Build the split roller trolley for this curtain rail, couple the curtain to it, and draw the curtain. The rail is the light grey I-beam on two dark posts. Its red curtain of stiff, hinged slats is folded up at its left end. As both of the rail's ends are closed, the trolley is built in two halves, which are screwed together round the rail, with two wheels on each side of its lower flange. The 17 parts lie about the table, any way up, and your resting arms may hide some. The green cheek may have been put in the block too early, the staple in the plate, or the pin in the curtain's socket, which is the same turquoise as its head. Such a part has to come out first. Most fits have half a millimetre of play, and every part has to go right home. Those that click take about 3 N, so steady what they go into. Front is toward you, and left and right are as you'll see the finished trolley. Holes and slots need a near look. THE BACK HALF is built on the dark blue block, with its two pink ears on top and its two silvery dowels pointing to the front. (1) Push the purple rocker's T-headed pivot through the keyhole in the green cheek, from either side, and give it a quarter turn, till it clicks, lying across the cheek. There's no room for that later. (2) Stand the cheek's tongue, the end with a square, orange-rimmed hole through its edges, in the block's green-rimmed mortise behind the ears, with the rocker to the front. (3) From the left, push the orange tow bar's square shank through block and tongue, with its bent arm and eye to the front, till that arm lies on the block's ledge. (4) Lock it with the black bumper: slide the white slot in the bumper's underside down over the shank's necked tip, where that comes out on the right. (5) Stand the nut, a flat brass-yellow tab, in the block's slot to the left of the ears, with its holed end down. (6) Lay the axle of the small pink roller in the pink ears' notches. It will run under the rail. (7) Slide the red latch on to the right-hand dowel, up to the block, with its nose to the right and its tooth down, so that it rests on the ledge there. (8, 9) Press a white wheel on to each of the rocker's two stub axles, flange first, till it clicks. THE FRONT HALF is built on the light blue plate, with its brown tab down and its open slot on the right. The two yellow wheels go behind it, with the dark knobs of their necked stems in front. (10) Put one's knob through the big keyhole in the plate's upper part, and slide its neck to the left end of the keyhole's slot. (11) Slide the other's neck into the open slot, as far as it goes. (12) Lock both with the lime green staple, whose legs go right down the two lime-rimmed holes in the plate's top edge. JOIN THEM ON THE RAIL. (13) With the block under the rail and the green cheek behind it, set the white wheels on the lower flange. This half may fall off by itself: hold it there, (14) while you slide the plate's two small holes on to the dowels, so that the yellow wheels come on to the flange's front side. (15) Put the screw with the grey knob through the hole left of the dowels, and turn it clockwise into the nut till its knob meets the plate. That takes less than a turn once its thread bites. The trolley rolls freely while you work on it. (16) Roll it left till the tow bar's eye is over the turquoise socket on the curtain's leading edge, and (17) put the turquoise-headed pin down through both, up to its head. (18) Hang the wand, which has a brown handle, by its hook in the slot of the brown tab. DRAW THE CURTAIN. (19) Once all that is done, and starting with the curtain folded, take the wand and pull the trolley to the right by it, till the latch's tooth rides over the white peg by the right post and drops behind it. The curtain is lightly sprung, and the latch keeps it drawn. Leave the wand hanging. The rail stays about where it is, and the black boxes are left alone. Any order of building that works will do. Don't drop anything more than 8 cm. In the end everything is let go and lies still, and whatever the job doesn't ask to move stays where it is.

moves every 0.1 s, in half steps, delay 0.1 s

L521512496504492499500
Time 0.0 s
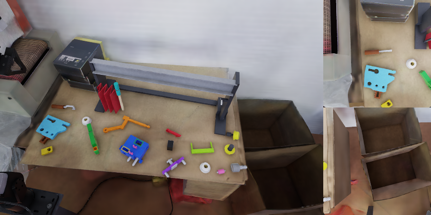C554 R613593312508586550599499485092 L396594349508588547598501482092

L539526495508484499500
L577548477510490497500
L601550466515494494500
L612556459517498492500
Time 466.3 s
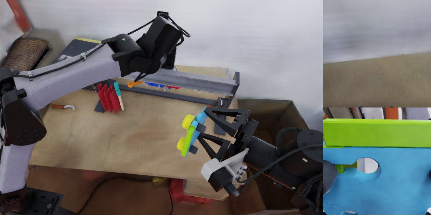C554 R522595306419504558507402516080 L501606382517551585598502479024

L495500493498500504490
L499492496500500500490
L502484496502500496490
L502484498
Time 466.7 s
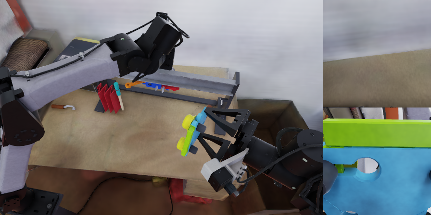C554 R522595306419504558507402516080 L500606381516552584598504480024

L504484499
L504486499
L504486499
L504486499
L504486499
L504486499
L504486500
L504486500
L504486500
L502486500
L502486500
L502486500
L500488496
L499492490
L498494484500500498490
L498496484
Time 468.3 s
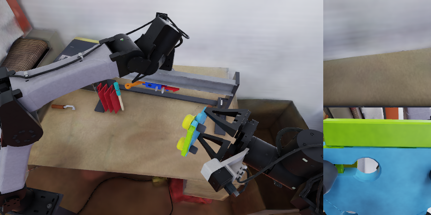C554 R522595306419504558507402516080 L500606379516553583598504479024

L496498485
L494500483500498500490
L495500491
hold
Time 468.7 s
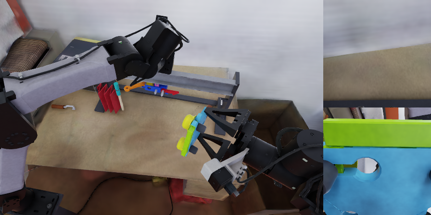C554 R522595306419504558507402516080 L500606376517553583597504478024

L494508501498498498490
L492516501497498496490
L492516501
L497516506
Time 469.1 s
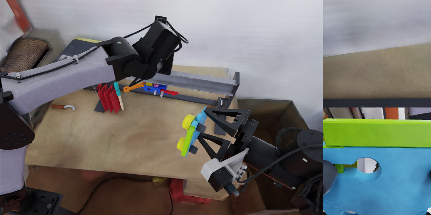C554 R522595306419504558507402516080 L499606376517553583598503478024

L497516506
L497516506
L497516506
L497516506
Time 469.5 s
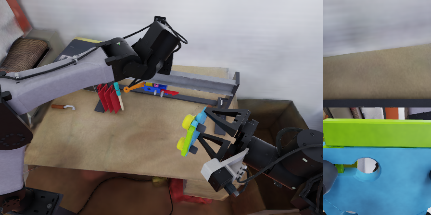C554 R522595306419504558507402516080 L499606376517553583598503478024

L499516506
L500516504
L500514504
L502514502
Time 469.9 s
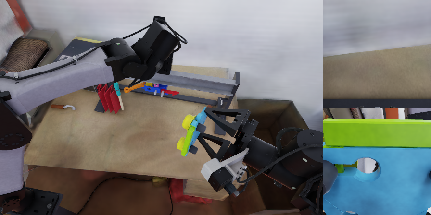C554 R522595306419504558507402516080 L499606376517552583598502479024

L502514500
L502514500
L502514500
L504514500
L502514500
L502514500
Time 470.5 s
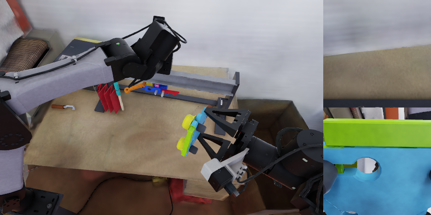C554 R522595306419504558507402516080 L499606376518552583598501479024

L502512500
L500512500
L500512500
R520508500483518510490 L500512500
R538516501463536520490 L500512500
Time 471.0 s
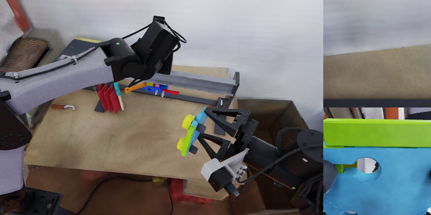C554 R523595306420504560509402519080 L499606376518553583598501478024

R547516496451550534490 L500512500
R549510494448558546490 L500512500
R539516509447564556490 L500510500
R533526524448570562490 L500510500
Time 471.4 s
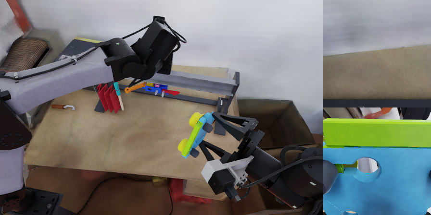C554 R525596302433505574534413537080 L499606376518553583598500478024

R519538545451574567490 L500510500
R507540559457576573490 L500510500
R491544571464576578490 L500510500
R481544576472576581490 L500510500
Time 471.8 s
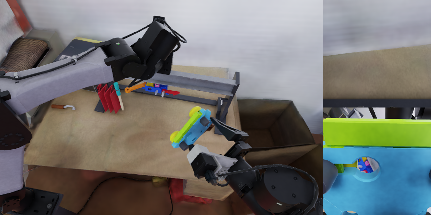C554 R521612309458514590563433540080 L499606376518553583598500478024

R468528583483576587490 L500510500
R453514589493574590490 L500510500
R446516596501574591490 L500510500
R442530598503572587490 L500510500
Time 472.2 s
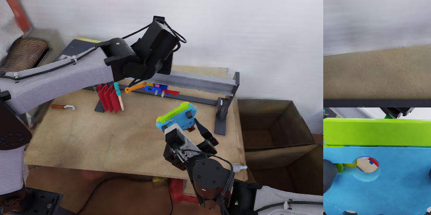C554 R509622323486512598590461518080 L499606376518553583598500478024

R441538604508570582490 L500508500
R442544608513568574490 L500508500
R453538601513556556490 L500508500
R463538590511542540490 L500508500
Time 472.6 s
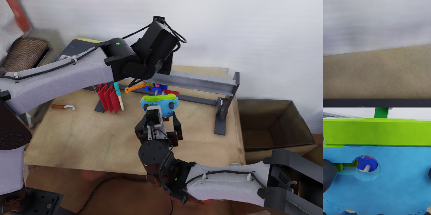C554 R496629339508507599599492493080 L499606376518553583598501478024

R478526566505526521490 L500508500
R483520552503516508490 L500508500
R496514530500512498490 L500508500
R502516516497510494490 L500508500
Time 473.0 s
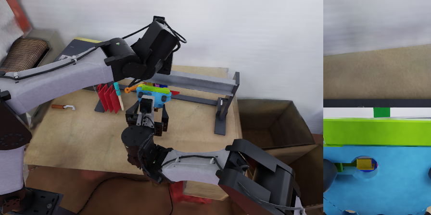C554 R492631348515504599599505485080 L499606376518553583598501478024

R505518507495508491490 L500506500
R505518505495508489490 L500506500
R507518505495506489490 L500506500
R508520503496506487490 L500504500
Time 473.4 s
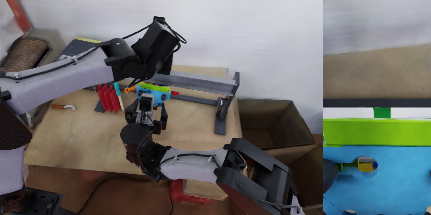C554 R492631348516504599598507484080 L499607376518553583598501478024

R506520503496506487490
R506516503495504489490
R504510502497502492490
hold
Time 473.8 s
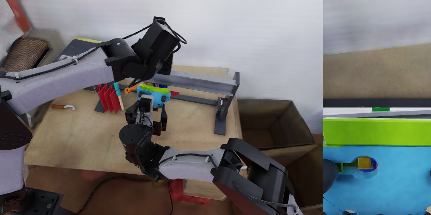C554 R492633348518505598598502482080 L499607376518553583598501478024

hold
hold
hold
hold
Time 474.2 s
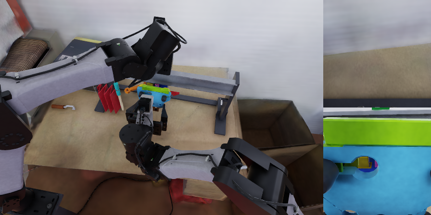C554 R492633349519505598598501481080 L499607376518553583598501478024

R501498512
R503498525502498498490
R505500529
R502504531
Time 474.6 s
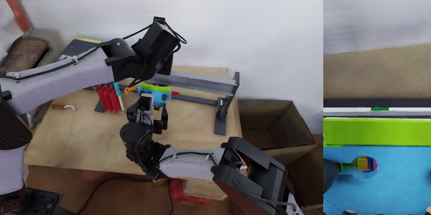C554 R494634351521505598598498479080 L499607376518553583598501478024

R495500522504496502490
R490496517503494504490
R487492510503494506490
R485490506503492508490
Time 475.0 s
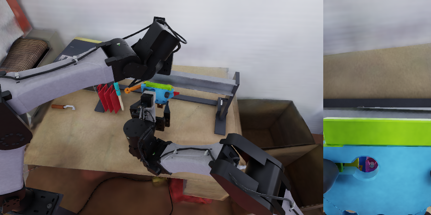C554 R496635354523505597597496477080 L499607376518553583598501478024

R485492504503492506490
R485496504503492506490
R485496504503492506490
R485496504503492506490
R488496502503492506490
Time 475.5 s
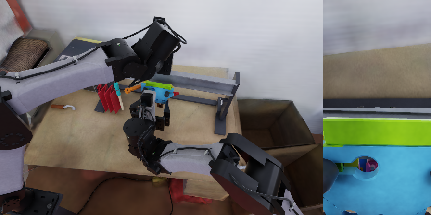C554 R495635354522505598598497478080 L499607376518553583598501478024

R492494503503494506490
R494496501
hold
hold
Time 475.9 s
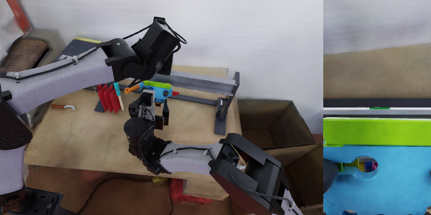C554 R494634354519504598598500481080 L499607376518553583598501478024

hold
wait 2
R501502506
R501500510
R502498516
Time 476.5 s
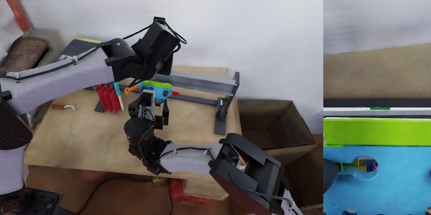C554 R494634355519504598598500481080 L499607376518553583598501478024

R504496521
R502496514
R503500508
R502500502
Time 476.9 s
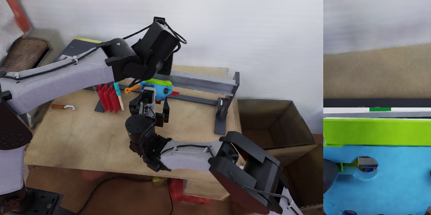C554 R494634357519504598598501481080 L499607376518553583598501478024

hold
hold
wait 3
R501500506499502496490
R502500512499502494490
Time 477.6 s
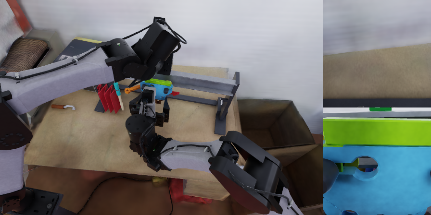C554 R494634357519504598598500481080 L499607376518553583598501478024

R504500519499504494490
R507498523499504494490
R509498521501504494490
R514500518
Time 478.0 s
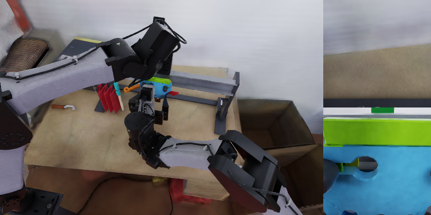C554 R494633359520504598598498480080 L498607376517553583598502479024

R514500516
R513498512500502500490
R509498509
R511498509
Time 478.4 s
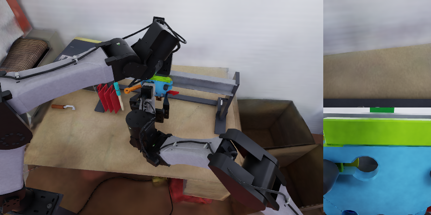C554 R495633360520504598598498480080 L498607376517553583598501479024

R511498507
R511498507
R511498507
R511498507
R511498507
R509498507
R509500507
R507498507
R507500505
R507500505
R505500505
R505500505
R502500500
R500500500
R500500500500500500514
R500500500500500500512
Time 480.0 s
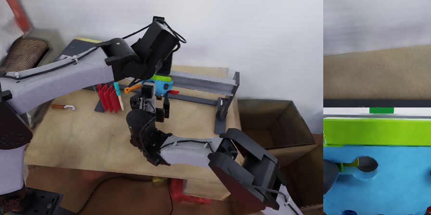C554 R496633362521504598598498479086 L498607376517553583598501479024

R500500500500500500510
R489500489
R488500486
R488500486
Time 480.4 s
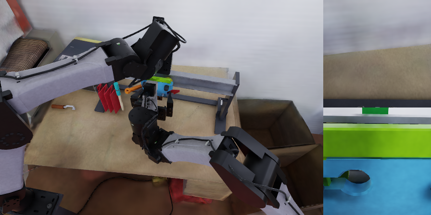C554 R497633362521504598598498479091 L498607376517553583598501479024

R489500478
R488500468500500500500
R489504456
R487510444498500502500
R486516420489492507500
R488514404484486514500
R516508373468484530500
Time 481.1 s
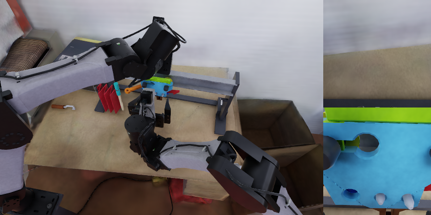C554 R495639352517510598599497483091 L498607376517553583598501479024

R538502352454482545500
R574512342441488553500
R600534341431498556500
R626562348421510553460
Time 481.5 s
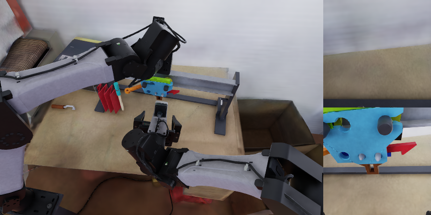C554 R504634331504536593597522487082 L498607376517553583598501479024

R641580352415518548460
R644578361416526546477
R643568371418534546500
R635558386420540546500
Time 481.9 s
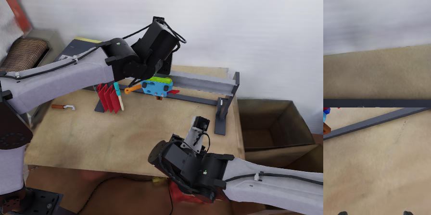C554 R523641313498568573586539466050 L498607376517553583598501479024

R630554395422540543500
R619552404425540539500
R608550409425540537500
R595548417427542537500
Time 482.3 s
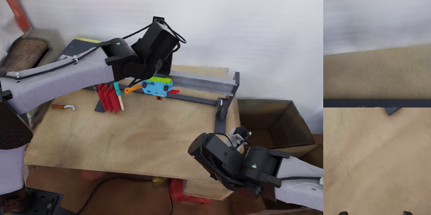C554 R539644306494585553567543439050 L498607376517553583598501479024

R586548422427542537500
R575546429427544535500
R566542436427544535500
R553538448429546534500
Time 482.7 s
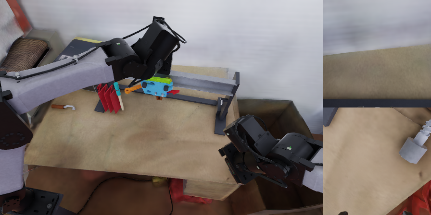C554 R553648303486595528539532413050 L498607376517553583598501479024

R546536457429548534500
R534538472438542527500
R524532487449536524500
R513526496464522516500
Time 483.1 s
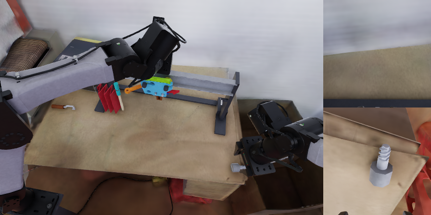C554 R562653305477597507509510401050 L498607376517553583598501479024

R508524499475512509500
R501516488481504504500
R496510479486500502500
R493504477490498503500
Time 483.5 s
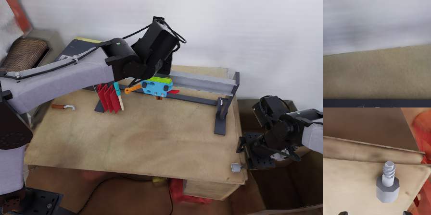C554 R564655307476597504505505400050 L498607376517553583598501479024

R493504477490498503500
R493504477490498503500
R493504477490498503500
R495504477490498503500
R496504479490500501500
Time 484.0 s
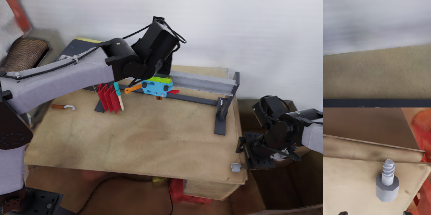C554 R563655306475597502505504400050 L498607376517553583598501479024

R500504482492500501500
R499504488494500499500
R501504492
R501504494
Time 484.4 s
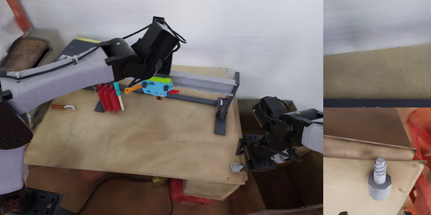C554 R563655305475597500505501400050 L498607376517553583598501479024

R500502496
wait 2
R491524505502502500500
R484546514506502501500
R483558510
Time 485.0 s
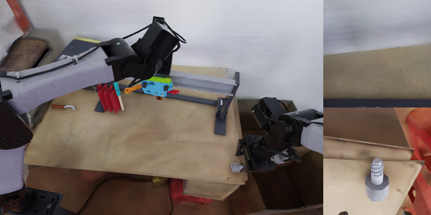C554 R562658304475597498505499400050 L498607376517553583598501479024

R484554512506502501500
R488536515506502501500
R490528513
R495518511506500501500
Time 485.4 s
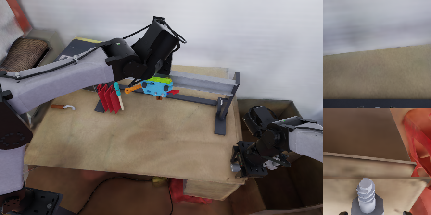C554 R561665302475597496505497400050 L498607376517553583598501479024

R497512510
R498506514506500501500
R498504514506500501500
R498504514506500501500
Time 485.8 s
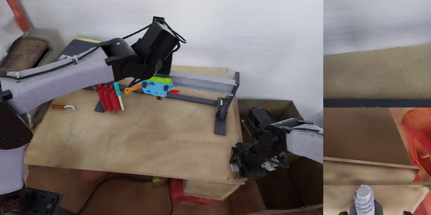C554 R561666302475597496505497400050 L498607376517553583598501479024

R499504512506500501500
R499504512506500501500
R499502508
R502502502
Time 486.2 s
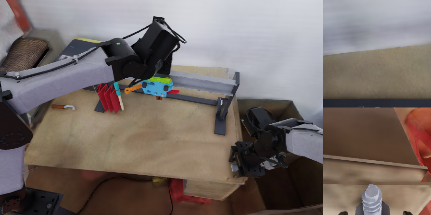C554 R560666304475597499505500400050 L498607376517553583598501479024

hold
hold
hold
hold
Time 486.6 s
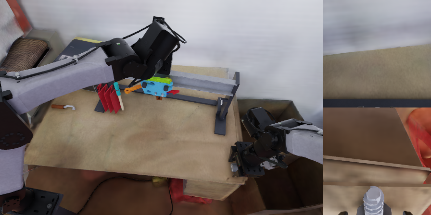C554 R560666304475597498505500400050 L498607376517553583598501479024

hold
R501498508500518500500
R502498514502534502500
R502496516502542502500
R504494519502544502500
R504490519504538500500
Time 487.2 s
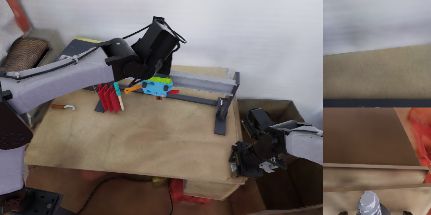C554 R560667304474597501490498400050 L498607376517553583598501479024

R506490517506532501500
R508490513506518501500
R509490511504512500500
R507490509504508500500
